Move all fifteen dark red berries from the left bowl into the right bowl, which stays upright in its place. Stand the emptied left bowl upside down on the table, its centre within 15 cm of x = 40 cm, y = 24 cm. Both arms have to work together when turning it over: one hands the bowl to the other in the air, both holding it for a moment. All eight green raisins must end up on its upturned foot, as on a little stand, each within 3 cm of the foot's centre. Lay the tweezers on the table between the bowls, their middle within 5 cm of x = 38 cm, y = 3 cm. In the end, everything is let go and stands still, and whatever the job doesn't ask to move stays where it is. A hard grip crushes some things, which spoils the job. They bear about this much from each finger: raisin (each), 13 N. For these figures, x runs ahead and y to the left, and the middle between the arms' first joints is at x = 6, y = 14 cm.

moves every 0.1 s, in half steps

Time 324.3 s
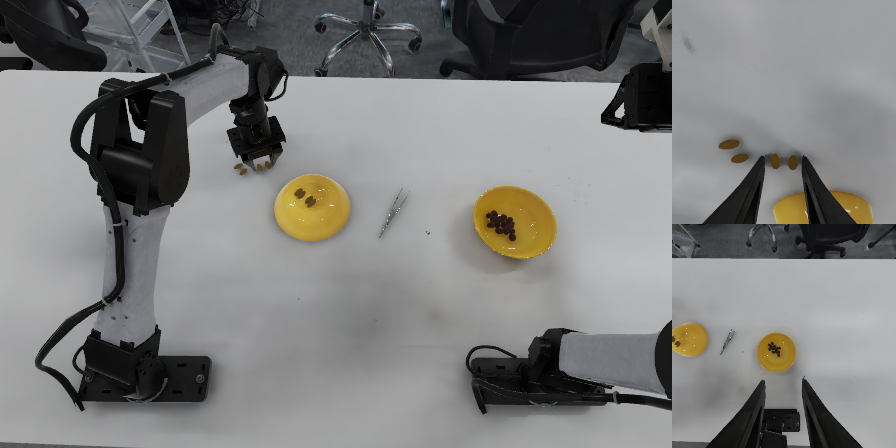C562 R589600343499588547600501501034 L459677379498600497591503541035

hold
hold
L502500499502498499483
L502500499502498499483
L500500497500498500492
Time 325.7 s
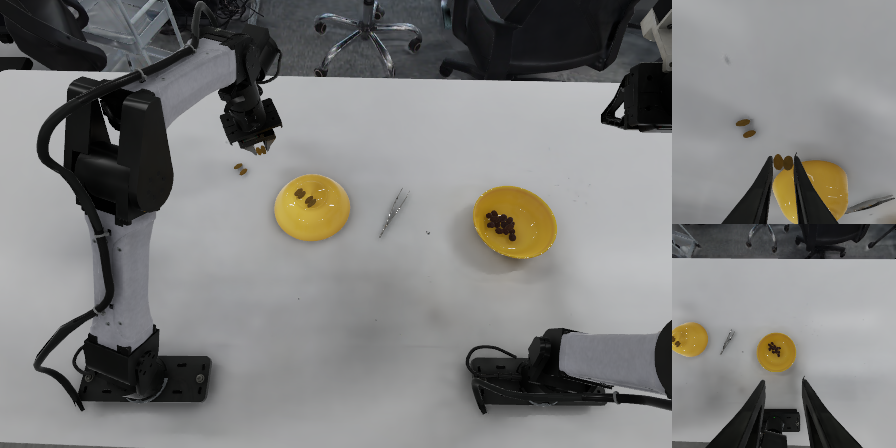C562 R589600343499588547600501501034 L460665380502600507591496541019

L502458513513498498500
L504470512509500498500
L503470510509500498500
L504470512509498498500
L504470512509498498500
L504470512509500498500
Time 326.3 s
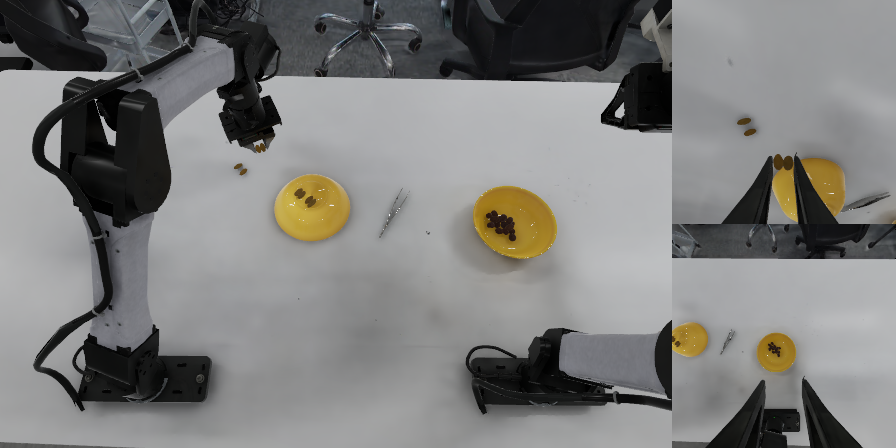C562 R589600343499588547600501501034 L460663380502600508591495541019

L504472512509500498500
L503478510506500498500
L502488506
hold
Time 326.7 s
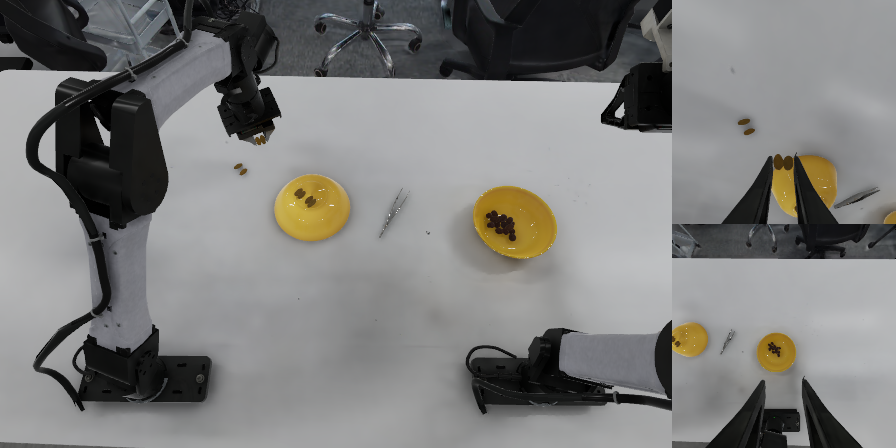C562 R589600343499588547600501501034 L460660382503599512591493541019

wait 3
L513502488498516501500
L526502475498530504500
L535500467496544505500
L543502458495552506500
